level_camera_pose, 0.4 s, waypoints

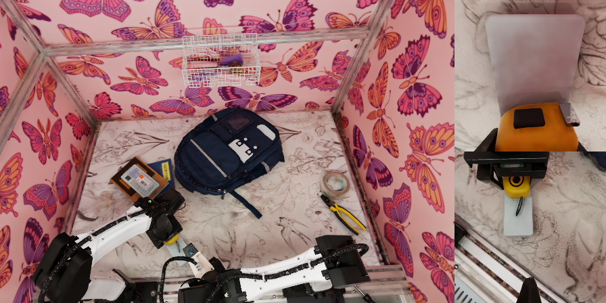R -102 852 140, -40 77 50, 79 1 62, 0. L -231 943 257, 0 100 -1, 76 1 64, 55. Camera 983, -2 84 54, 100 3 0
R474713285460577550579501562000 L442736314500600499576501564055

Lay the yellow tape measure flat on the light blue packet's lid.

L442736314501600499576500564072
